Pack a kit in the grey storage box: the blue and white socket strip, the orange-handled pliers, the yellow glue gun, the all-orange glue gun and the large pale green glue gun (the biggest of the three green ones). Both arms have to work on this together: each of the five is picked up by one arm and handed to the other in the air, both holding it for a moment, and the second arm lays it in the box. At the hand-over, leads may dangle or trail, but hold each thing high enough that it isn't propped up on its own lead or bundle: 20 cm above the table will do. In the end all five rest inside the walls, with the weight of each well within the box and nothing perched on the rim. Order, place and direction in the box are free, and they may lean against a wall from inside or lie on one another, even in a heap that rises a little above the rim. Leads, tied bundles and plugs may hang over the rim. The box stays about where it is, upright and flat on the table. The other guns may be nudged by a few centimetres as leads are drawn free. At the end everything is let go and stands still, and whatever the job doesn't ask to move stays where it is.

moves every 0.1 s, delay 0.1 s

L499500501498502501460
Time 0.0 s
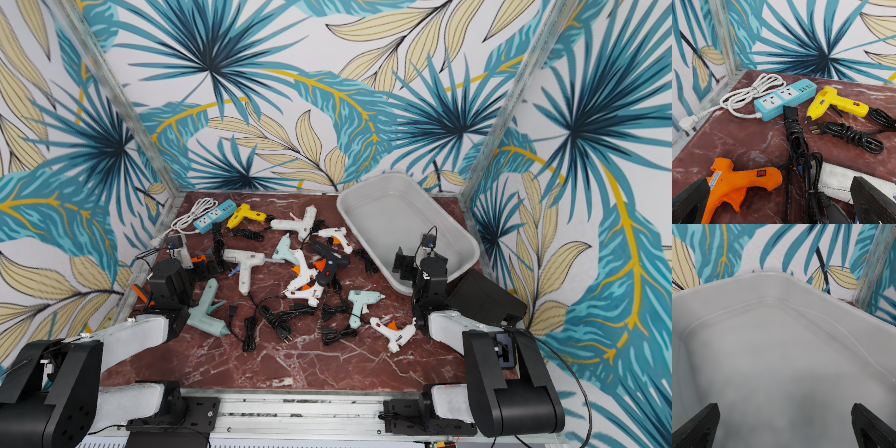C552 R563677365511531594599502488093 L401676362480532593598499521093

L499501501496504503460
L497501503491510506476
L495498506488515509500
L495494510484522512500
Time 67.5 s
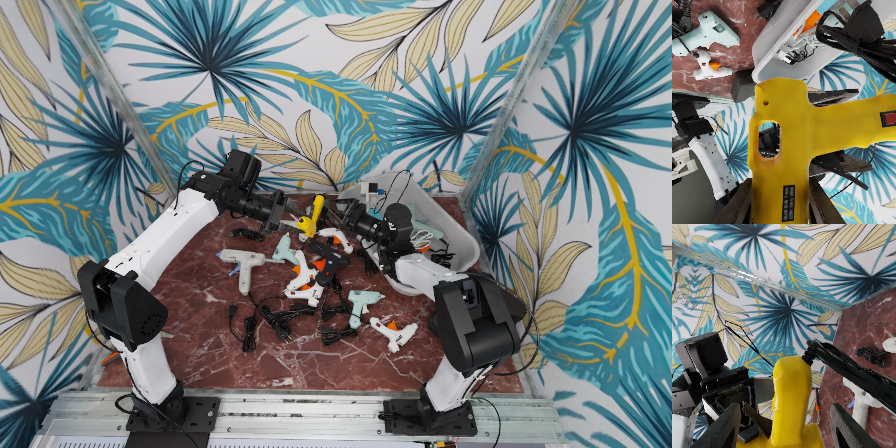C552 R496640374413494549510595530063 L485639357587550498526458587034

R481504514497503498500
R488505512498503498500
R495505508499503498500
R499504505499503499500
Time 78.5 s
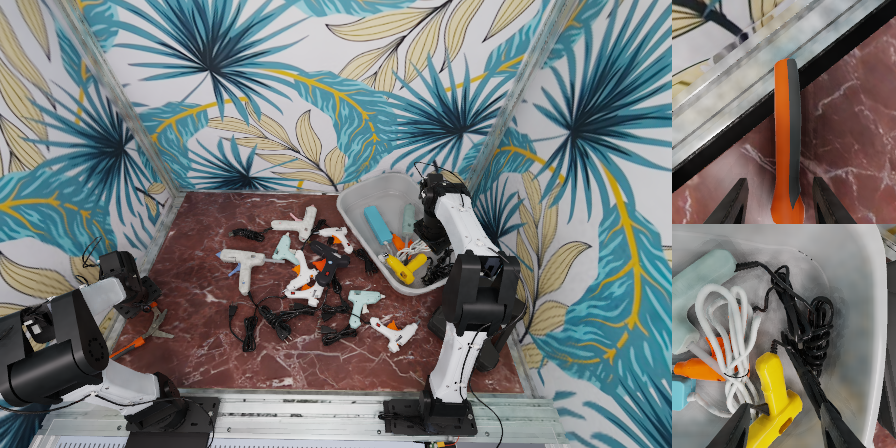C552 R576675365525596509546497411049 L361705336466590527563500578042

R487455445494500500500 L498508500
R490472456493501500500 L499508498
R494484467493501499500 L500508496
R496494481494501499500 L501509496
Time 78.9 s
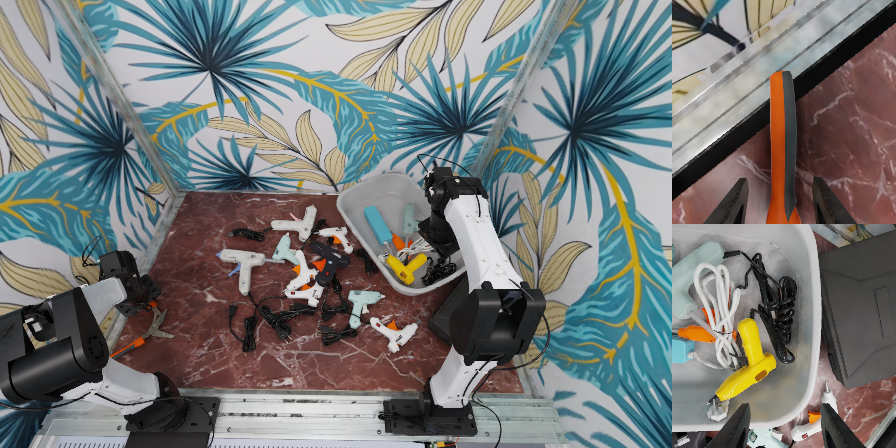C552 R572659351525596510547497412049 L361705337465589529563499578042

R498497489496501499500 L501509495
R499498494 L501507496
R499498496 L500503498
R499498498
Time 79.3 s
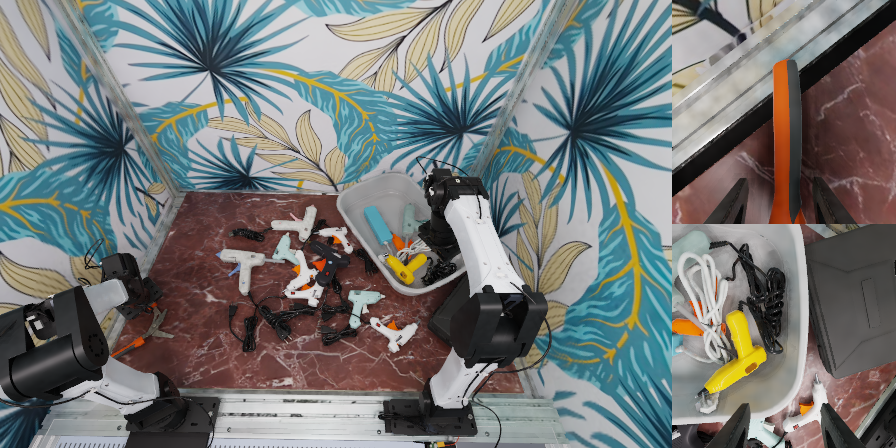C552 R571658348525597506546494411049 L361707336465590528562500578042

R499498498
R499498498
hold
hold
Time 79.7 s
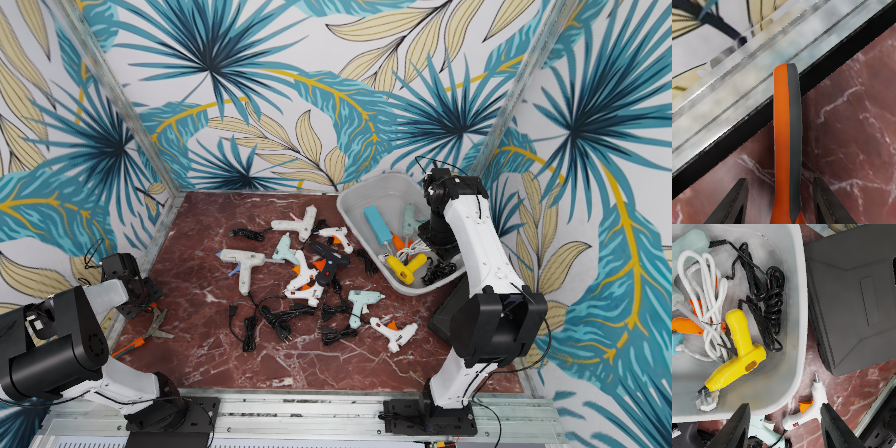C552 R571658348525597506546493411049 L361707336465589528563500578042

hold
hold
hold
hold
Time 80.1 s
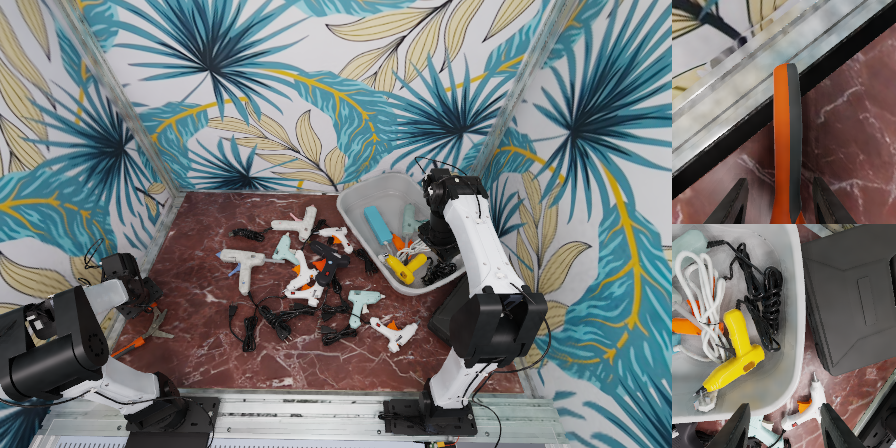C552 R571658347526597505546493411049 L361707336465589528563500578042

L500501499500500500460
L500501499499500500460
L500501498499500500479
L500501498499500500482
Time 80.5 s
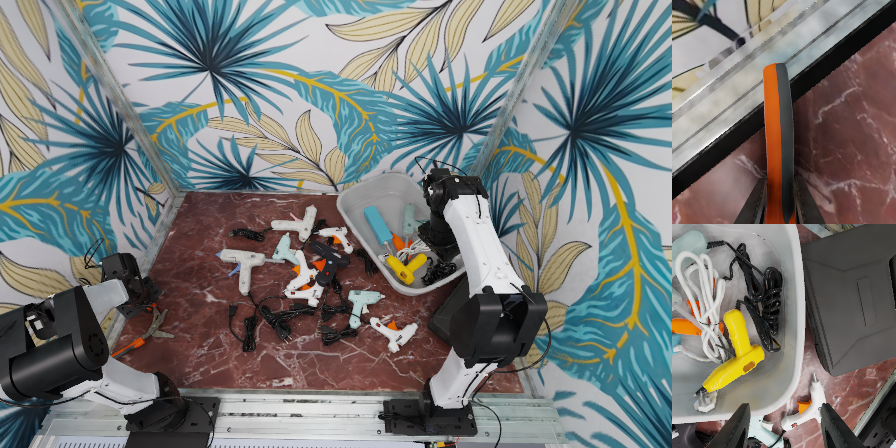C552 R571658347526597505546493411049 L361707337465589529563499578018

L500501498499500500482
L500501498499500500482
R498500502501499502500 L500497498
R496498502502499503500 L501493498
R490495504504498507500 L503482498501500500490
R484491506507497511500 L505471498502501500490
R475486509511495517500 L514455502506501499490
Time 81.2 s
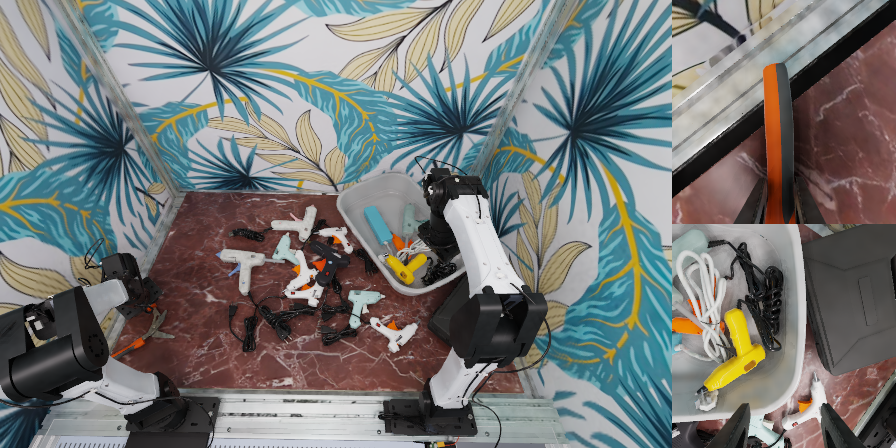C552 R570657348524597506546494411049 L362706335466590528563500578018

R468482510514494521500 L521443510511502497490
R463479512516492524500 L534434519517502493490
R459478513517491526500 L547431525520502489490
R458478515517490527500 L558433526521502484490
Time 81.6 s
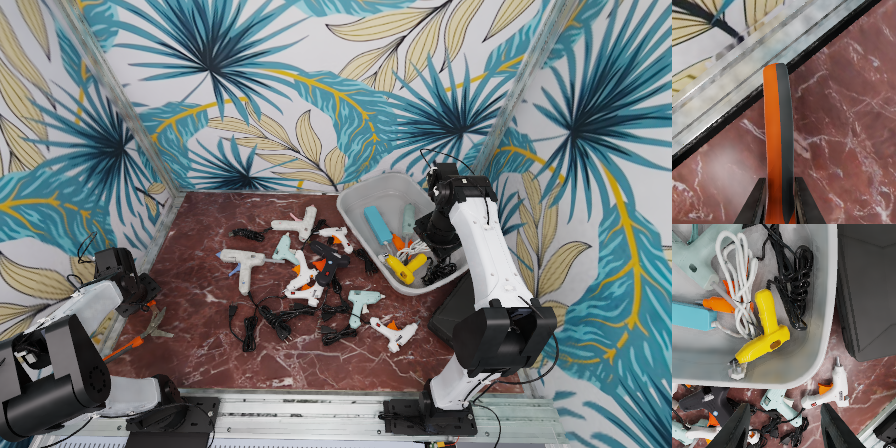C552 R563653350508598518548512413049 L368694335469589533564494576018

R457479515517490528500 L564436524520502481490
R456481515516489528500 L568439523520502479490
R456481515516489528500 L571441522520502477490
R455478516517488529500 L573442522520502476490
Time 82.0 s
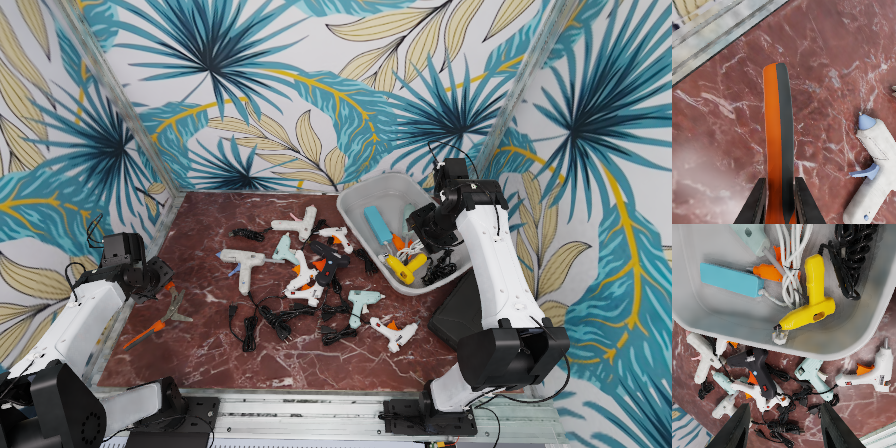C552 R553646353484593533548536420049 L388678341485586548566473570018

R455476516518488529500 L574442523520501474490
R455473517518488529500 L575441524520501473490
R456471517518488530500 L575439525520501472490
R455469517517487530500 L575436525521502472490
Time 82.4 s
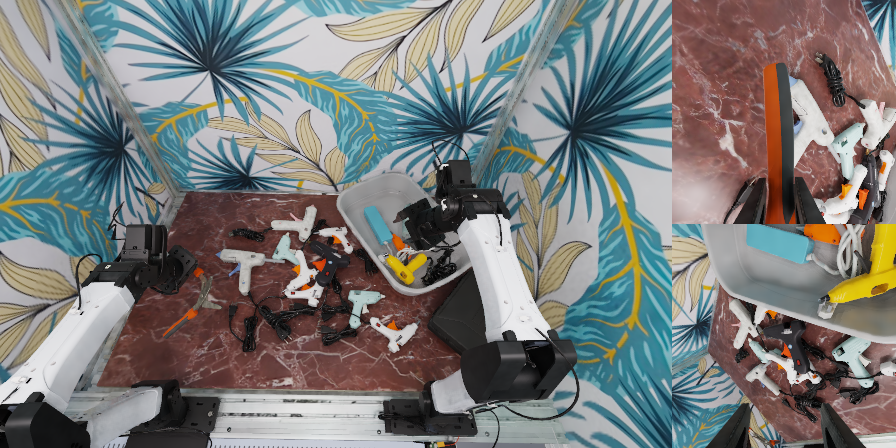C552 R542642356460581542543558431049 L411668345505582557561452563018

R454468516517486530500 L575432527522502471490
R453466515517485530500 L576428529522502470490
R453464513518484530500 L577425530522502469490
R454462512518483529500 L578425531521503468490
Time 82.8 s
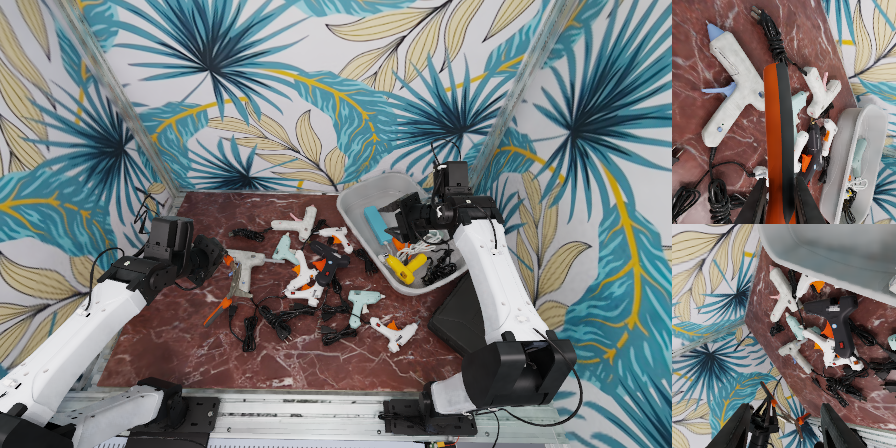C552 R531637361438563546533574442049 L433658349524573565552434555018

R454460511518482529500 L578425530520503467490
R454459511518481528500 L578423530520503466490
R453462510517480528500 L579419529521503465490
R453469511515479525500 L579415528521503465490
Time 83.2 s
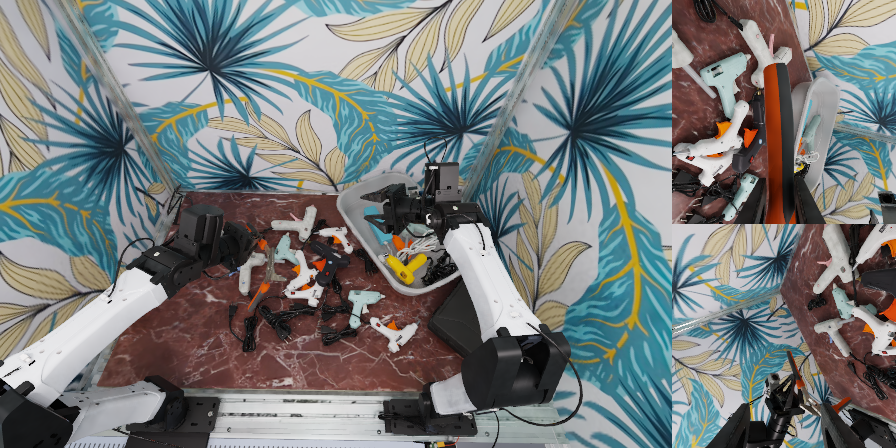C552 R518628364420540545519588456049 L457649355542560568538420547018

R453477511513479522500 L578412527521503464490
R458483510511481518500 L570412525520503466490
R463487506510483515500 L562413521520503467490
R474489503509487511500 L545421515518502471490
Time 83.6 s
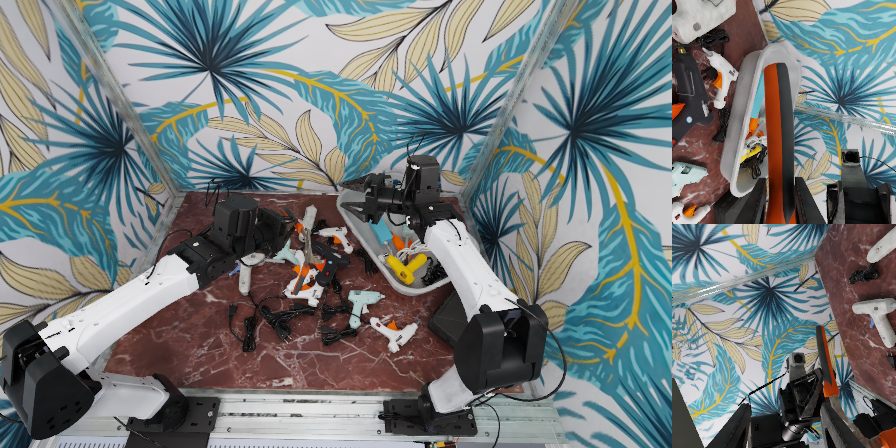C552 R504623369408520534508594465049 L479640362555545570522411540018

R481492501508490508500 L533427510516502475490
R489494499507492506500 L519435506514501480490
R494496498506494504500 L512439504513501483490
R496499498504494503500 L509443502512501484490
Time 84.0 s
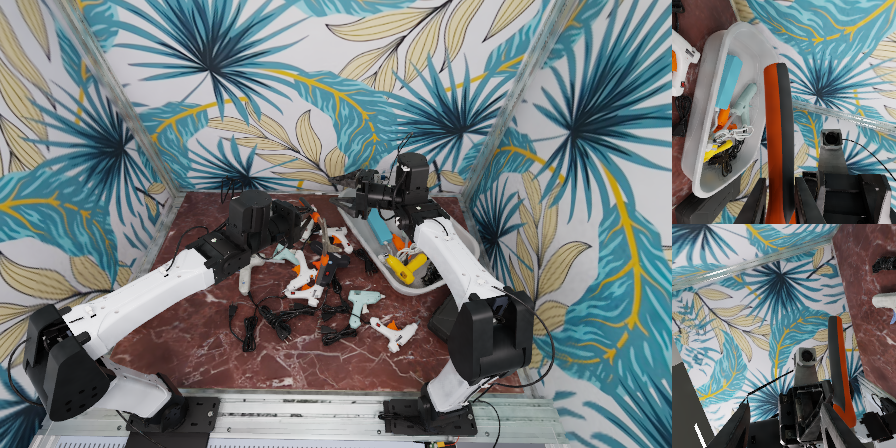C552 R499621370405513530503595470049 L488634365560535572512407536018

R497501498503495502500 L509446501512502485490
R497502498503495502500 L509446500512502486490
R497502498503495502500 L509447500512502486490
R498503498503496501500 L508451500511502487490
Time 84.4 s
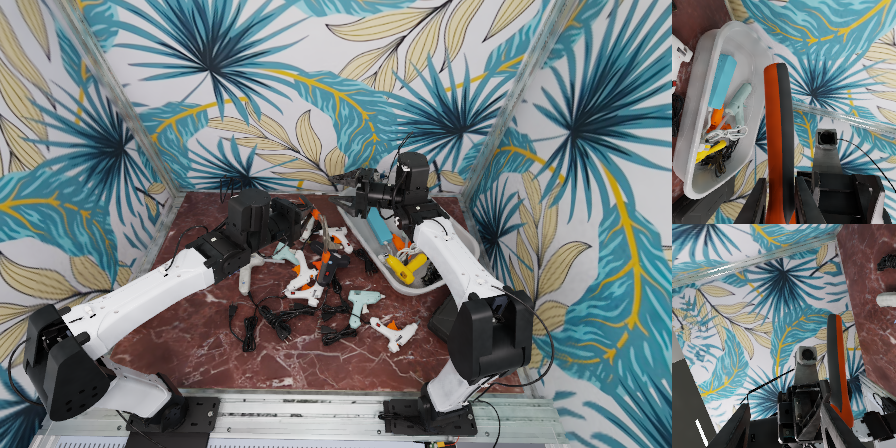C552 R499620370405511528503596471049 L488632365560532573508406534018

R499503499502497501500 L506461499509502490490
R500502499 L503474499507502493490
L502484498505501496490
L501490497503501498490
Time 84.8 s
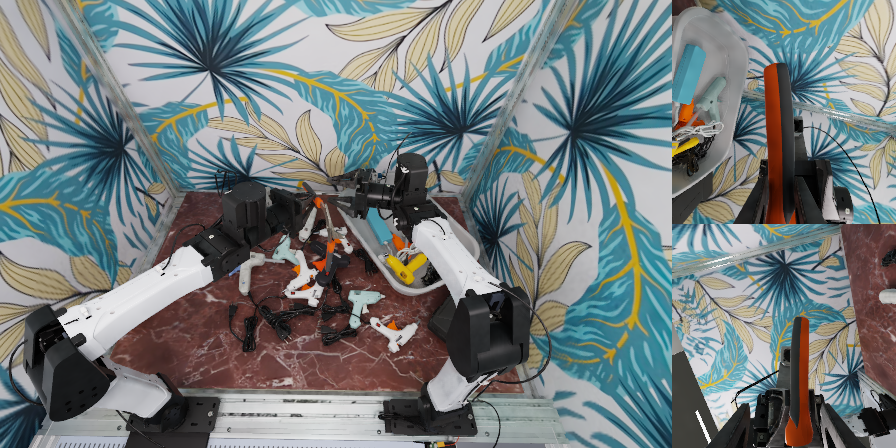C552 R498621369404509525502596473049 L490623366563522574501404528018

L499494497
L498496498
L498497498
L498499499
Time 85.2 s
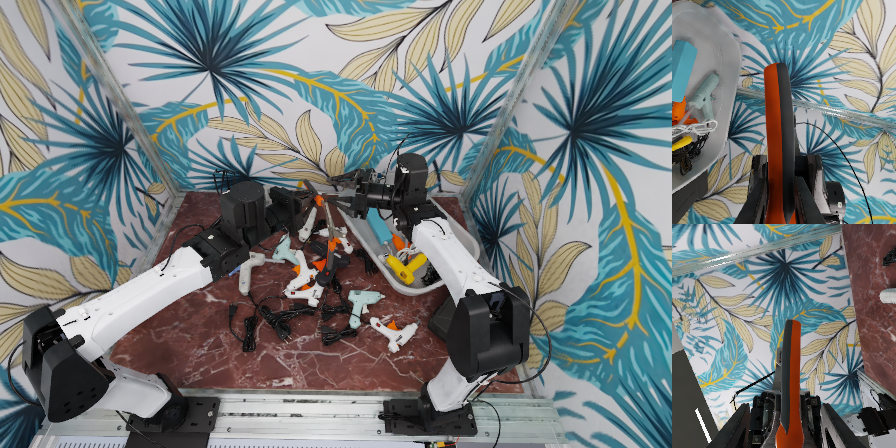C552 R498621369404509525502596473049 L490621365564519574499403526018

hold
L499503500
L499503501
L499503501
L499503501
L500503500
L500503500
L500503500
L499503501
R496501500500501500500 L500503500
R491501500500503500500 L500503500
R482500502500504500500 L500503500
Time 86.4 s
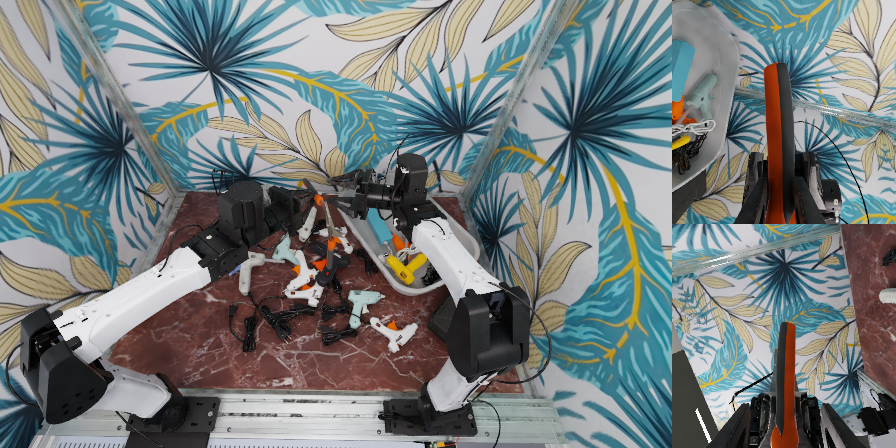C552 R498621369404509525502596473049 L490620365564519574499403525018

R474497503500505501500 L500503501
R470495505501504501500 L500503500
R471496509501505502500 L500502500
R479496511500504502500 L500502500
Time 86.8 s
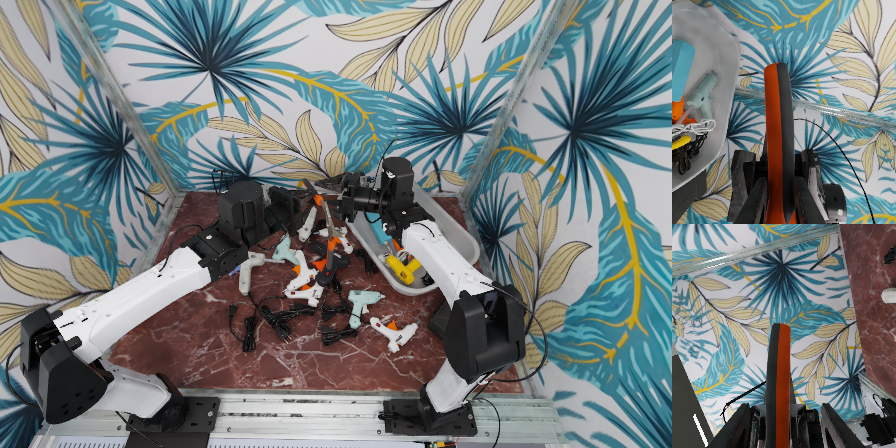C552 R490623368404511526503596472049 L490620365564519574499403526018

R486491511501504502500
R493485508503503502500
R496483505504502502500
R497485503503501502500
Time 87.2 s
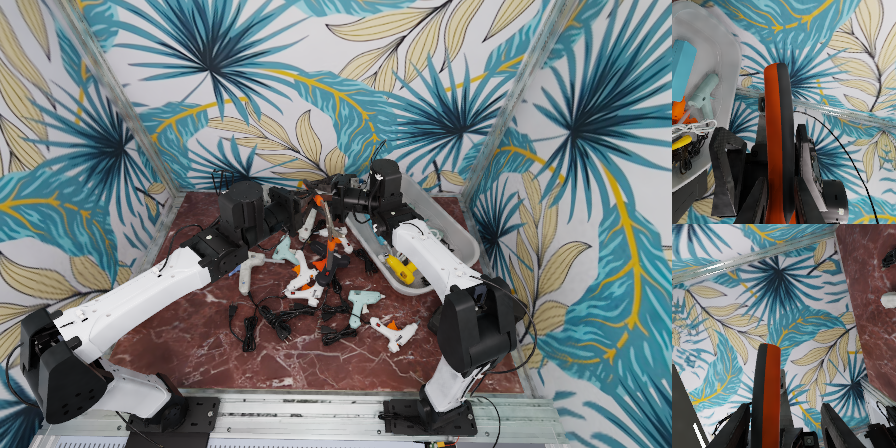C552 R486625371405512529503595470049 L490620365564519574499403526018

R497487502503501502500
R497487502502501502500
R496487502502500502500
R497489501502500502500
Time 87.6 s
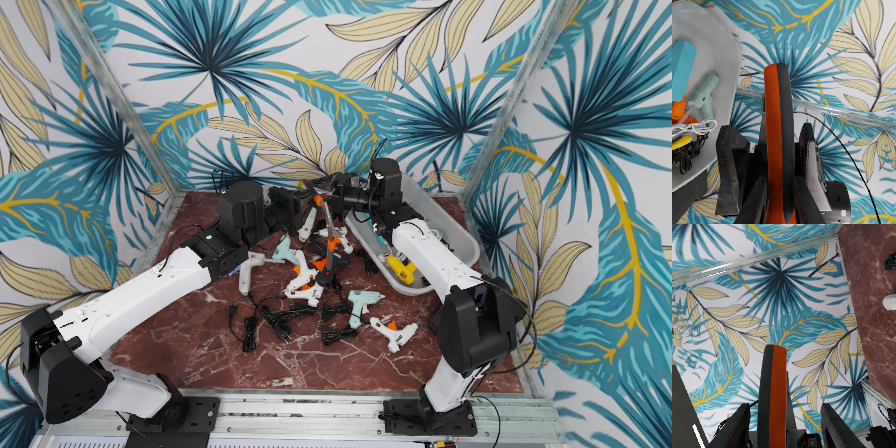C552 R486624371405511530502596471049 L490620365564519574499403526018

R498493501
hold
hold
R500501500500500500460
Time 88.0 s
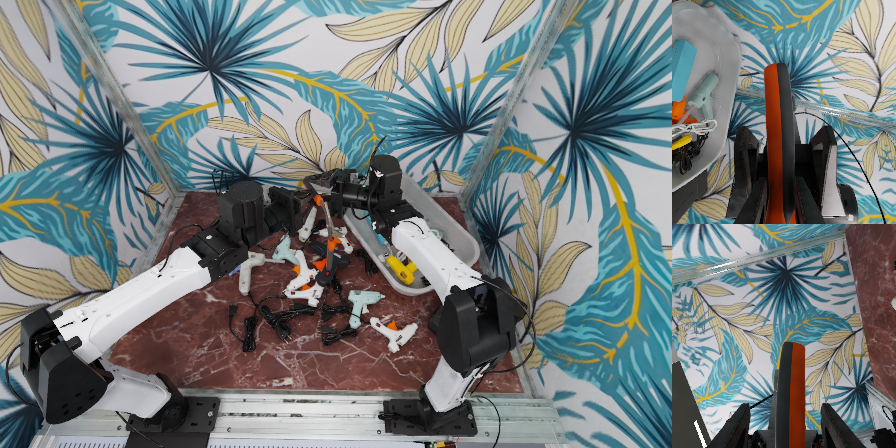C552 R485622371405509530501596472049 L490620365564519574499403526018

R500500500500500500460
R500500500500500500470
R500499499501500500482 L500503500
R500499499501500500482 L500503500
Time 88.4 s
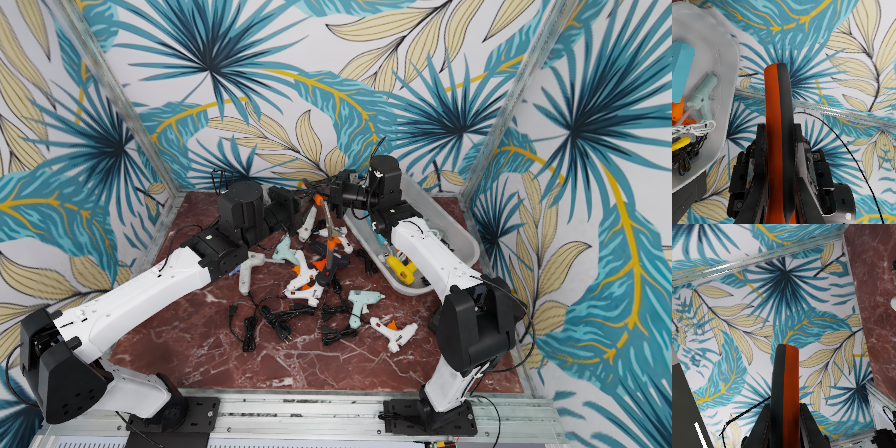C552 R485622372405510530501596472018 L490620365564519575499403525018

R500499499501500500482 L500502500
L500502500
L500502500
L500502500
L500502500
L500502500
L500502500
L500502500
L501502500
L501502500
L501502500
L500502500
hold
L501502500
L501502500499501500520
L501502500499501500520
L501502500500500500517
R501497500
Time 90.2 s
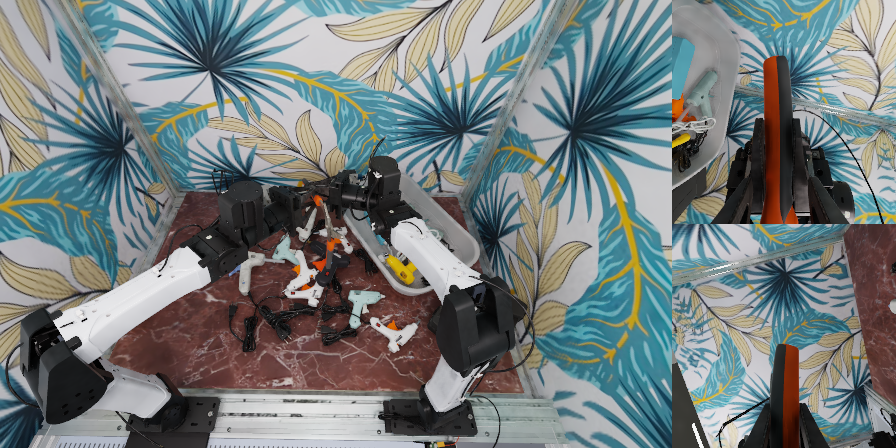C552 R485623372405510531501596473018 L491620365565519574499403526037

R502496500 L499501501
R502497500 L498502502
R508497500 L494501497
R513497500500501500490 L490499492
R524500505504502495490 L480497479
R535504510507504490490 L471493468
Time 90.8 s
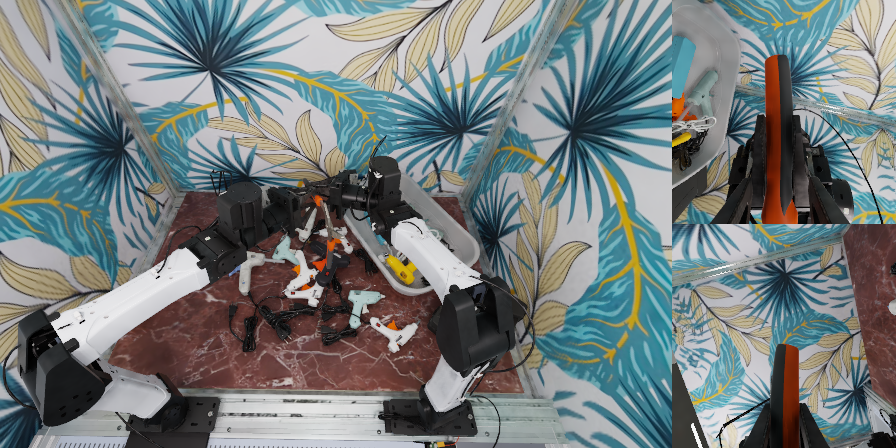C552 R486623372406510532502596473018 L490620363565519574498403526037

R543508520512506482490 L466492461
R546507528517507476490 L466494461
R544509534520506471490 L475502471497500503500
R542524540518507467490 L483512481496500504500
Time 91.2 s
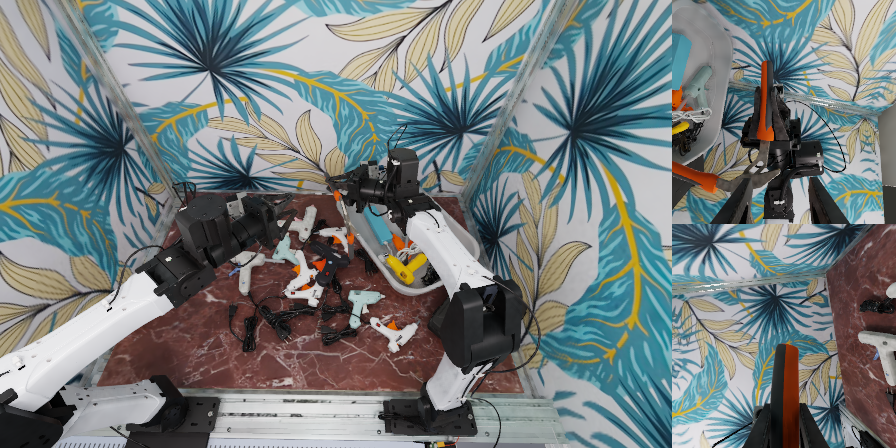C552 R499623380411520541515598486018 L480612351566513574495402522037

R542541543514507464490 L492519493495500505500
R543549543511507462490 L496523498494500505500
R544546542511505461490 L498518500495500505500
R544539540512504461490 L498515500496500504500
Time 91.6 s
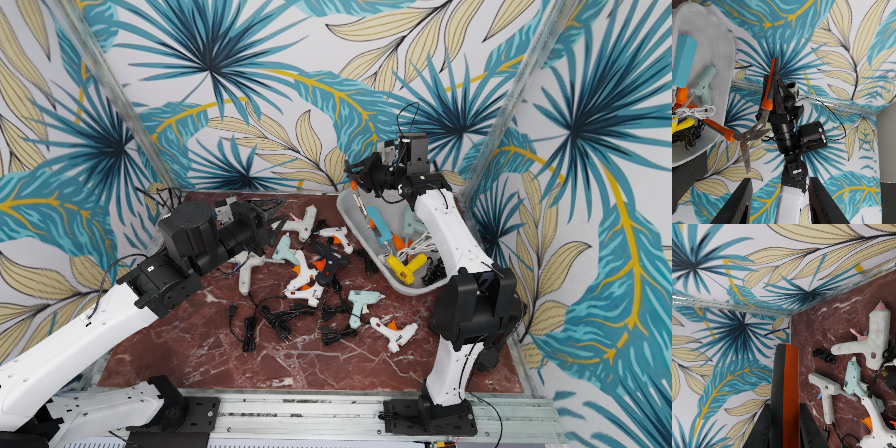C552 R512629394425538554545589501018 L477612348565515574496403523037

R543539536511502460490 L499513500497500503500
R541543532510502459490 L499512501498500503500
R539551529507500458490 L499511501498500503500
R537557527505500458490 L499508500
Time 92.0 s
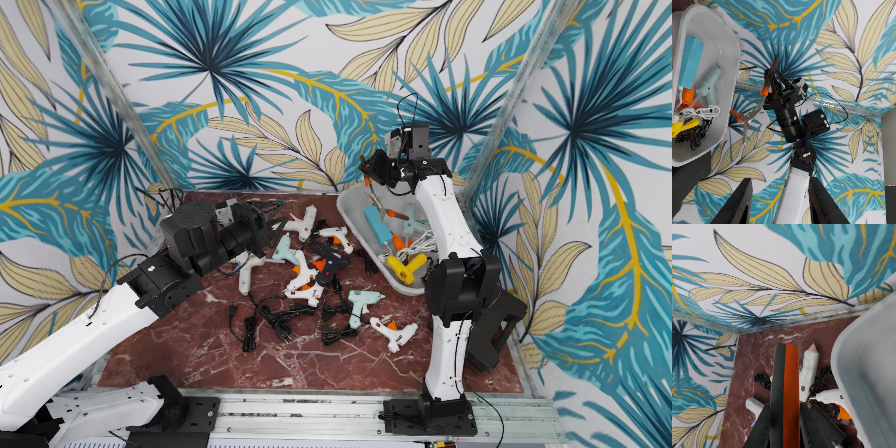C552 R523638407444554563575566510018 L476614348565517574497403525037

R537559527504499457490 L500504500
R536558525504499457490 L500502500
R536555525504498457490
R535552525503498457490
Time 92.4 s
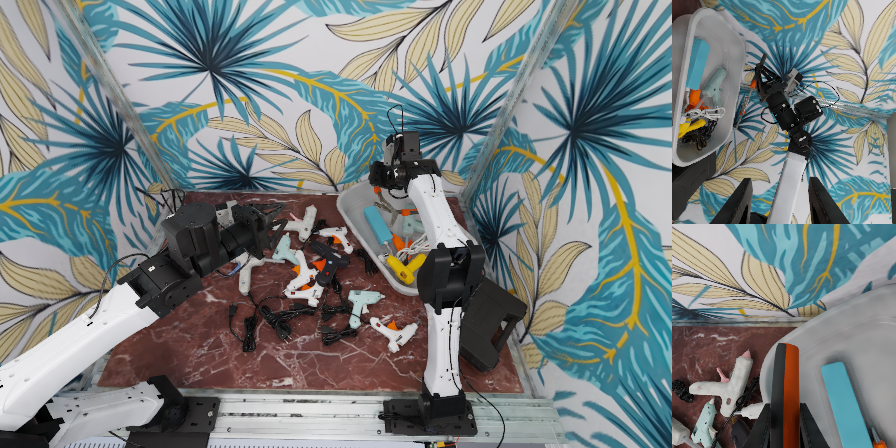C552 R533654415468569565594532512018 L476616348565519574499403526037

R529555523501497462490
R523560520498496467490
R517566512495497475490
R513570508493498481490
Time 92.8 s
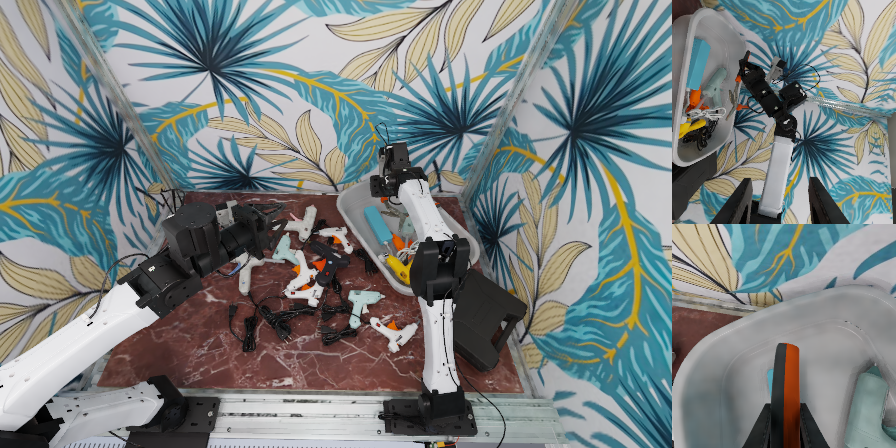C552 R541672421490576564599501515018 L476616348565519574499403526037

R509565503494499487490
R506562501495499491490
R504551500497499494490
R503540502499499495490
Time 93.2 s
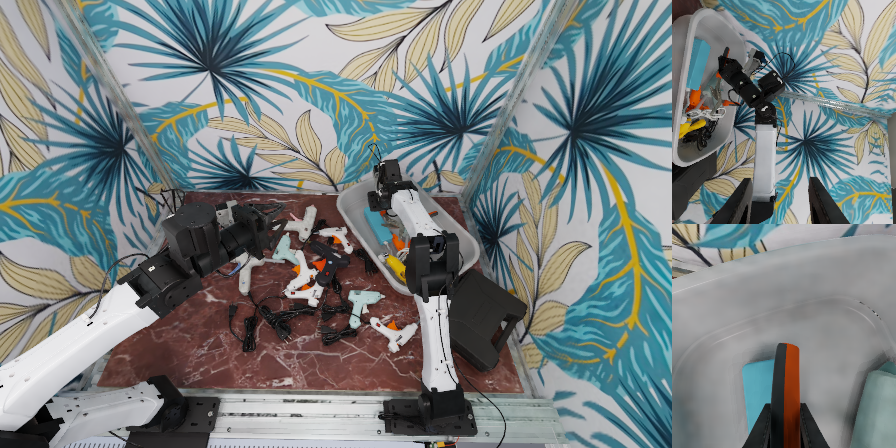C552 R543690421497581559598492517018 L476616348565519574499403526037

R503527503500500496490
R503519503500500496490
R503515501499500496490
R503515499498500496490
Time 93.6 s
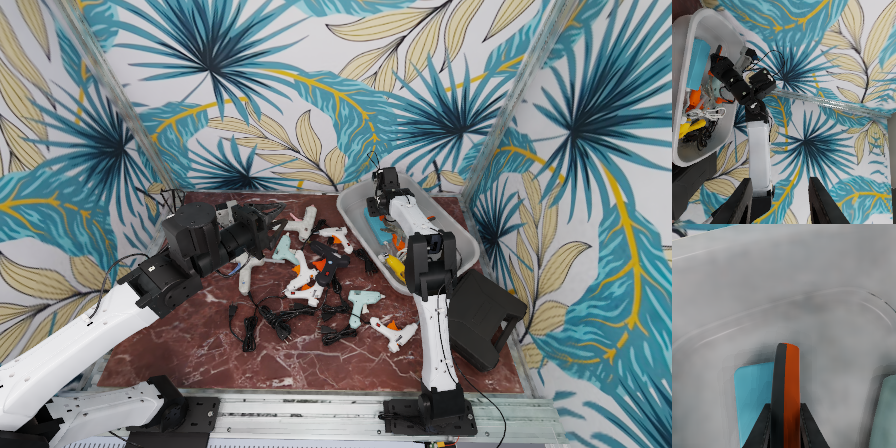C552 R543695422497580560598491517018 L476616348565519574499403526037

R503517497497500496490
R503518496496499496490
R503518495496499496490
R503518495496499496490
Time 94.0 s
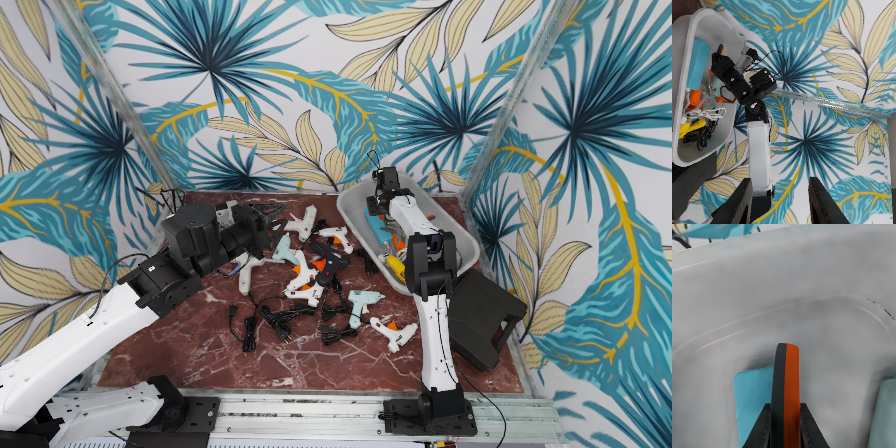C552 R543695423497579561598491517018 L476616348565519574499403526037

R503517495496500496490
R502511496497500497490
R501505497
R501500498
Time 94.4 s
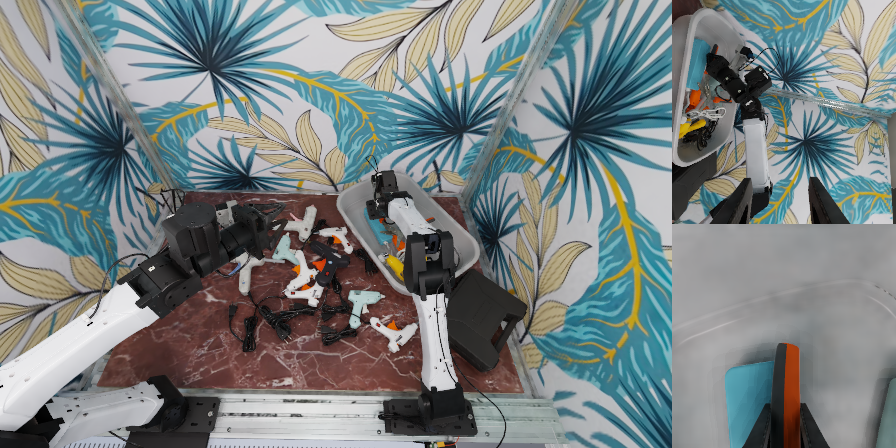C552 R543699422499581559598488518018 L476616348565519574499403526037

R501499498
R501499498
R501498499
R501498499
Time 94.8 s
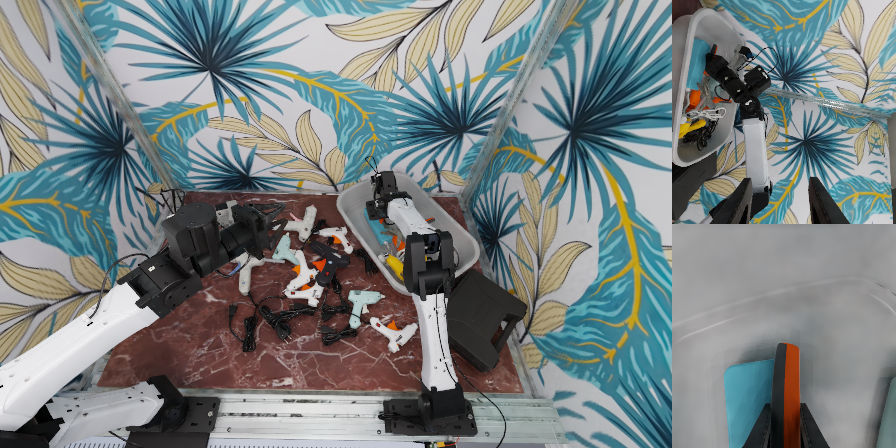C552 R543700422500581558598488518018 L476616348565519574499403526037

R500497500
R500497500
R500497500
R500497500
R500497500
R500497500500500501520
R500497500500500501520
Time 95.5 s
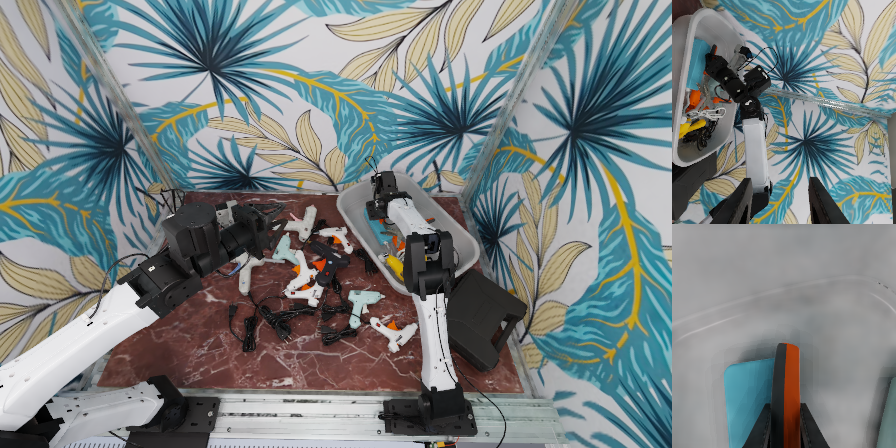C552 R544700422500581558598488518019 L476616348565519574499403526037

R500498500500500501517
hold
hold
hold
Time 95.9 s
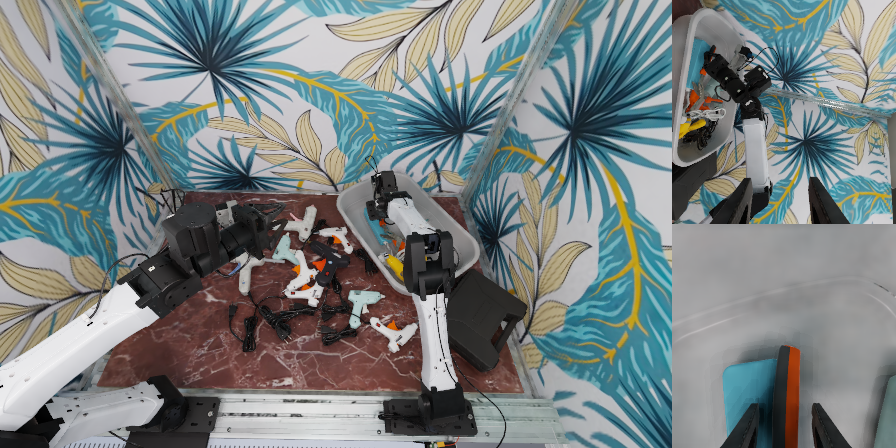C552 R544700422500581558598487517037 L476616348565519574499403526037

R499494499
R499489499
R499474498
R499460497
R500440491
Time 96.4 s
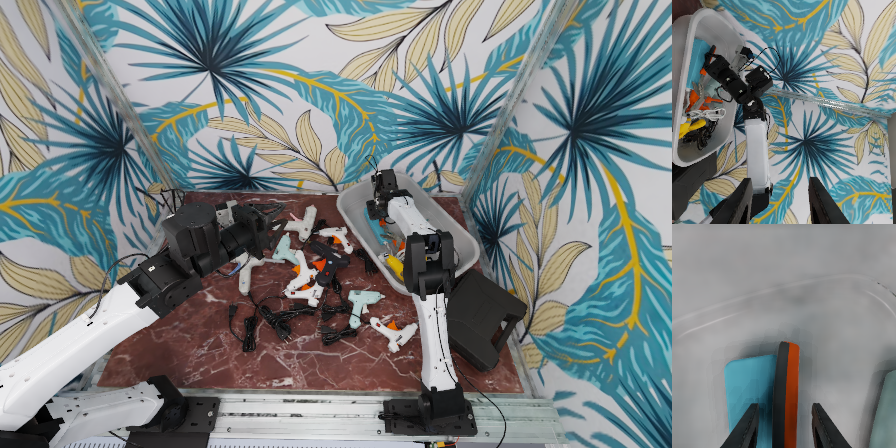C552 R544697421500582557598487518037 L476616348565519574499403526037

R501427483
R501423476
R500425473
R500447476
